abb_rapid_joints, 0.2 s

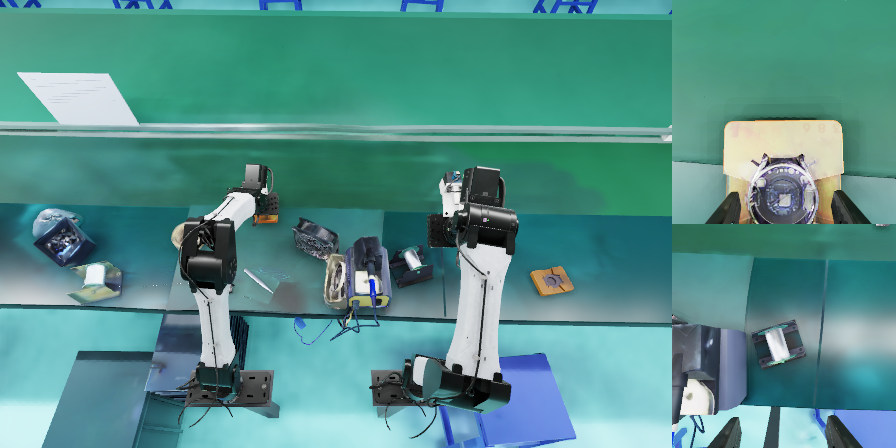R joints -12 75 96 -83 -6 -11, 271 -269 307, 48 1 -88, 1 -100 -1, 51. L joints -5 127 92 -24 -4 -7, 536 191 33, 51 2 -86, 4 -100 0, 54. Camera -130 -38 976, 53 0 -85, 0 -100 0
T_ROB_R: MoveAbsJ [-11.8,75.2,96.3,-83.1,-5.7,-10.7], vmax, fine, tool0;
T_ROB_R: g_MoveTo 50.7;
T_ROB_L: MoveAbsJ [-5.2,126.8,91.7,-24.3,-3.6,-6.8], vmax, fine, tool0;
T_ROB_L: g_MoveTo 54.2;

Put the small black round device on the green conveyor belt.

T_ROB_R: g_MoveTo 49.9;
T_ROB_L: MoveAbsJ [-4.9,127.4,90.5,-22.3,-3.2,-6.5], vmax, fine, tool0;
T_ROB_L: g_MoveTo 55.0;
